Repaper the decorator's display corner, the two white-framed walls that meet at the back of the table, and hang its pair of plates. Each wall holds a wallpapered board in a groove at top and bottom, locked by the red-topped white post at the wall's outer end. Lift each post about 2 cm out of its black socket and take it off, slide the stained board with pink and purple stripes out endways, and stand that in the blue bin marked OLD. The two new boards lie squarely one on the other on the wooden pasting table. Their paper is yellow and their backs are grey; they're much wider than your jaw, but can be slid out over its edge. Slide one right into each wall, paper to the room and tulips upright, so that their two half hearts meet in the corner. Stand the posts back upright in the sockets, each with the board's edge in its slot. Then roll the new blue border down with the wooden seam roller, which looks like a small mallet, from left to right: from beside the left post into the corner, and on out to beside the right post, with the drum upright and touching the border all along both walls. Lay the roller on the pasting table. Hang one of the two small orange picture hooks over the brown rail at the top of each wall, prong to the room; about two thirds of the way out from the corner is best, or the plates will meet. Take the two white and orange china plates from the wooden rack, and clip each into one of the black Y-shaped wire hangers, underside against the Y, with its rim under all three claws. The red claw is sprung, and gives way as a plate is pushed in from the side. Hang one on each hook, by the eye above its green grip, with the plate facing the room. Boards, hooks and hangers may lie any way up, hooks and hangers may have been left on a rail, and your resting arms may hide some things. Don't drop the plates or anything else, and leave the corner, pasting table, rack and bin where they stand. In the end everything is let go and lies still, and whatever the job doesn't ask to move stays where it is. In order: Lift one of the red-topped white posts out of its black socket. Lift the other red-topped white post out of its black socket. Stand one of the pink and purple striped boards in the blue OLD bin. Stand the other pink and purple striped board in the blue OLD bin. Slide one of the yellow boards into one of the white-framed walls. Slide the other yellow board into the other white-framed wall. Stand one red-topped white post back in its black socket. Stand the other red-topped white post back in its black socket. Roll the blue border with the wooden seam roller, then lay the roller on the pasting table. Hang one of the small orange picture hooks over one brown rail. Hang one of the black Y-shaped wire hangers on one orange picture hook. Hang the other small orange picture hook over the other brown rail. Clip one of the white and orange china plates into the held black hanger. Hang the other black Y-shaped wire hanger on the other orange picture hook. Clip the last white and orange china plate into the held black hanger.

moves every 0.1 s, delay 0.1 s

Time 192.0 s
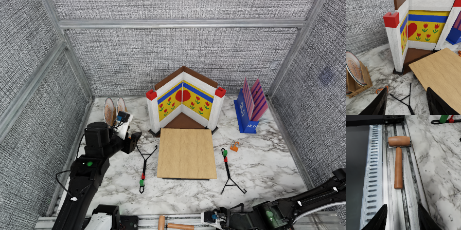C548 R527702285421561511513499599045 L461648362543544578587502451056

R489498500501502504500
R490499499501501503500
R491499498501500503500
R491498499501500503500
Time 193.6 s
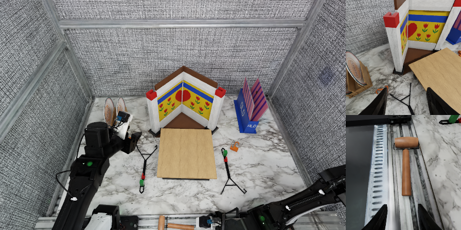C548 R522704282420560509511500599045 L461648362543544578587502451056

R497496501
R499498502
R500499502
hold
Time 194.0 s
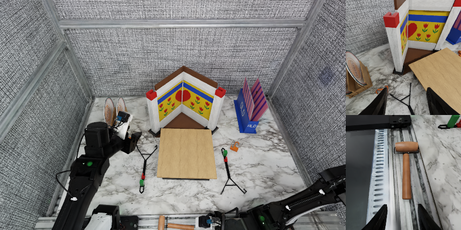C548 R521703282419558509511500599045 L461648362543544578587502451056

hold
hold
hold
R494498499499499503500
R488495498498498506500
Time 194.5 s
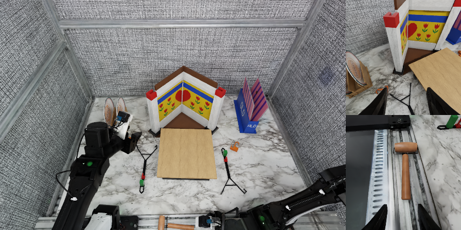C548 R521703283419558510512499599045 L461648362543544578587502451056

R479496499498498507500
R474499499498498508500
R476507499499497505500
R478509499499497504500
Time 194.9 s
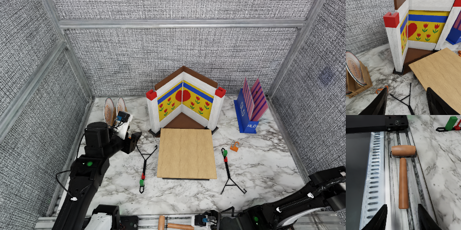C548 R517705284419557512513498599045 L461648362543544578587502451056

R482507499498497503500
R486506499498498502500
R491504498498498501500
R495505497
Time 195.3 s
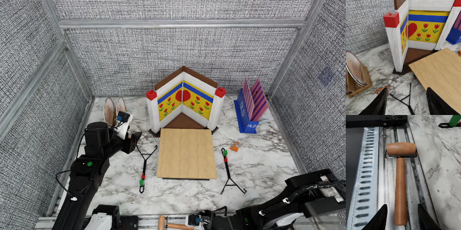C548 R513710286420558512513497599045 L461648362543544578587502451056

R499504497
R500504497498498499500
R501503497498498499490
R502503497498498499490
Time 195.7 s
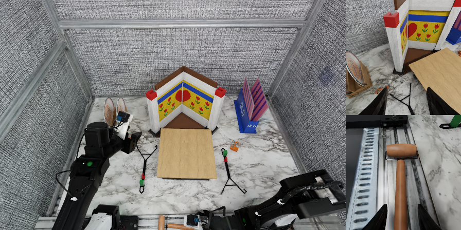C548 R512710286419558512513498599042 L461648362543544578587502451056

R502503497498498499494
R502504497
R502503497
R502503498
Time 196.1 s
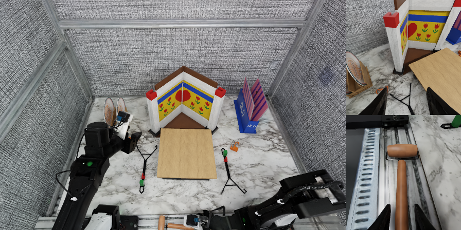C548 R512710285419558511513498599035 L461648362543544578587502451056

R502503499500499499491
R502503500500500499491
R502502500500500499495
R502501501
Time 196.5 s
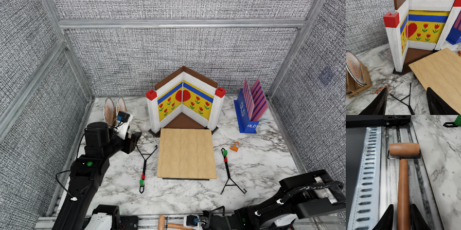C548 R512711285419558510511499599027 L461648362543544578587502451056

R502501501
R502501501
R502501500501500500481
R502501500501500500481
R501500500500500500490
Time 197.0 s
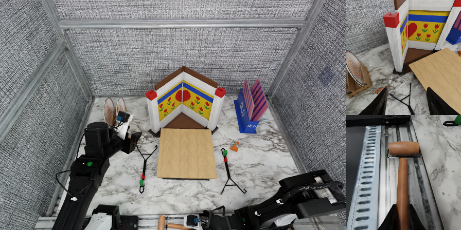C548 R512711285420559510511499599018 L461648362543544578587502451056

R500500501500501500491
R500500500500500500491
R505500501501500497490
R510500502501501493490
R505484504499503497490
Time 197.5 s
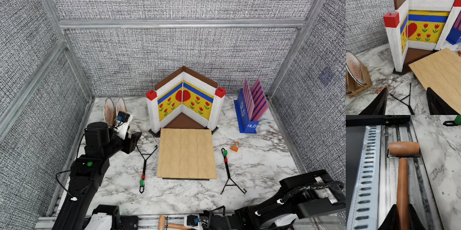C548 R512711285420559510511499599018 L461648362543544578587502451056

R496469505496505503490
R482457509493508511490
R472452512490510517490
R470460518488513518490
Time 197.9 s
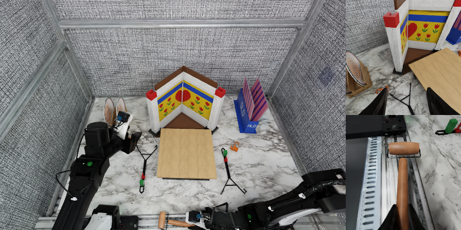C548 R512703287418556512515502599018 L461648362543544578587502451056

R468465521486515519490
R466465524485516521490
R465463525484516522490
R466459527484516524490
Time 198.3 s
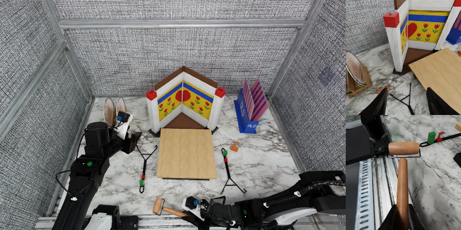C548 R506698295415549520530515594018 L461648362543544578587502451056

R467457528484516525490
R469458530485516525490
R470459531485517524490
R472460532485517524490
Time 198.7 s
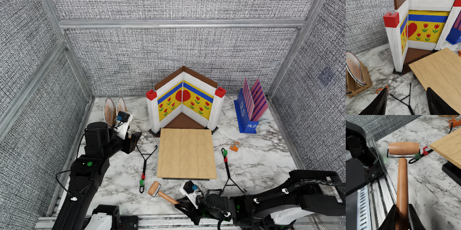C548 R499691304412539529542533584018 L461648362543544578587502451056

R473460534486517524490
R475462537486517524490
R477463538486517524490
R479463538486517524490
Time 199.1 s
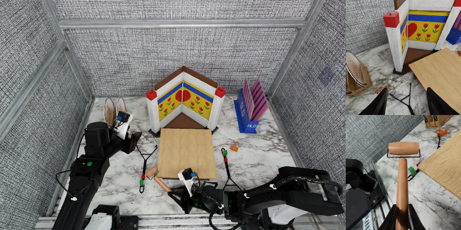C548 R493685314413530539549551571018 L461648362543544578587502451056

R480463538487517524490
R482464540487517524490
R484465541487517524490
R486466542487517524490
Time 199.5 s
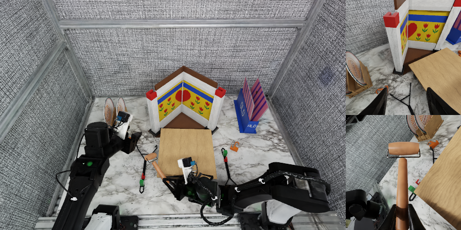C548 R488679325416521550549568555018 L461648362543544578587502451056

R487467542487517524490
R488469542488517525490
R490470543488516524490
R492472544488516524490
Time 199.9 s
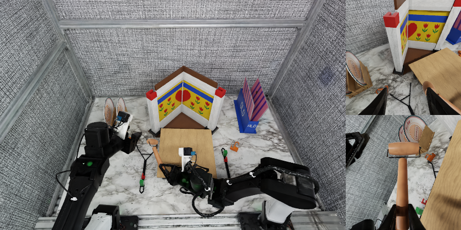C548 R485673338422514561543582537018 L461648362543544578587502451056

R494471545488516524490
R495474545488516523490
R496479544488516522490
R497481545488516521490
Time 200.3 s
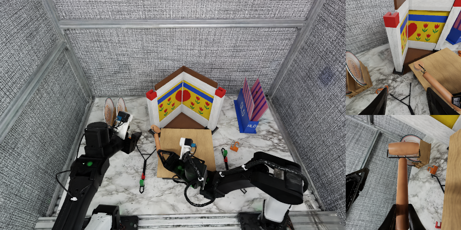C548 R483668351430508571531593520018 L461648362543544578587502451056

R498483545488516521490
R499484545488516520490
R500486542489515519490
R500490530492511514490
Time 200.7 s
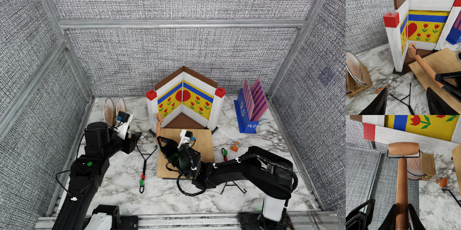C548 R482663365441504580515599506018 L461648362543544578587502451056

R499491526494509511490
R498491523496507509490
R497491521497506507490
R497491519498504506490
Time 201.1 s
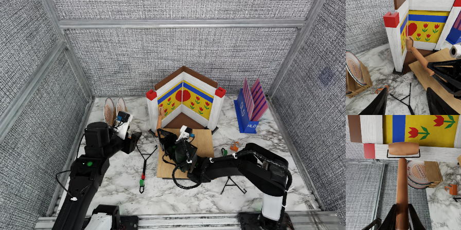C548 R482660372447503585505600499018 L461648362543544578587502451056

R496492516499503504490
R494493515500502504490
R494494514501501503490
R494496513
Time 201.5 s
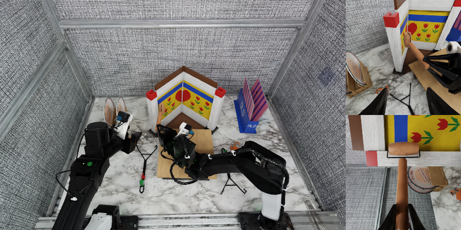C548 R482658376449502586501600498018 L461648362543544578587502451056

R493495512
R493496511
R493498510500500501490
R494499507
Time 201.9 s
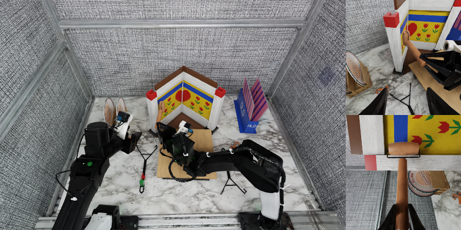C548 R482659379451502587501600498018 L461648362543544578587502451056

R495499505
R495497504
R495496504
R495496504
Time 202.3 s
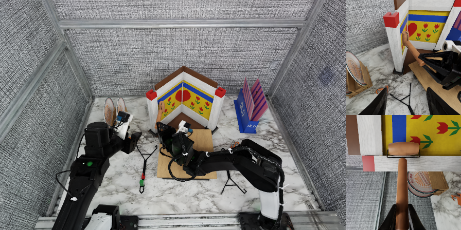C548 R481659380451503587502600498018 L461648362543544578587502451056

R495496504
R496497503
R498499502
hold
